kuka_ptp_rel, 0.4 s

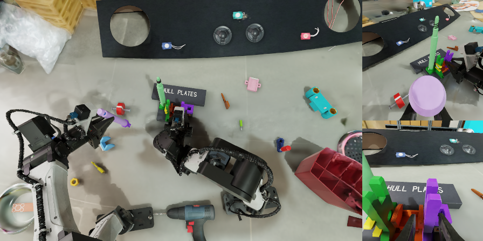R joints 51 116 42 45 65 24, 360 -26 76, 94 -29 -21, -28 -96 5, 30. L joints 25 78 54 -34 66 56, 325 211 225, 58 -74 -35, -79 -62 0, 22. Camera 87 17 829, 30 -5 -95, -15 -99 0

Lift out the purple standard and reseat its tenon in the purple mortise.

R: PTP_REL {A1 5.28, A2 -3.76, A3 -0.57, A4 -9.21, A5 3.47, A6 7.06}
R: GRIP(30.9)
L: GRIP(0.0)
